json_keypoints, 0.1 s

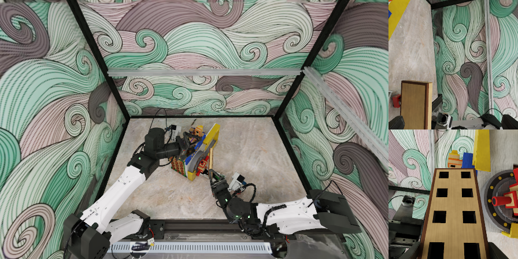R 179 -18 219, 92 40 -1, 5 -14 -99, 63. L 270 54 318, 38 -89 -24, -5 -28 96, 95. Camera -116 52 876, 65 1 -76, 0 -100 -1
{"right": {"points": [68.8, -66.7, 220.3, 176.4, -12.5, 260.3, 180.7, -24.1, 178.1]}, "left": {"points": [224.4, 161.1, 346.8, 266.6, 37.7, 373.0, 272.8, 69.7, 263.2]}}

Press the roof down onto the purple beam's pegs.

{"right": {"points": [90.4, -56.0, 251.0, 198.8, -9.3, 281.2, 200.7, -5.6, 238.7]}, "left": {"points": [222.9, 158.8, 342.8, 266.3, 35.9, 370.6, 272.2, 67.5, 259.1]}}
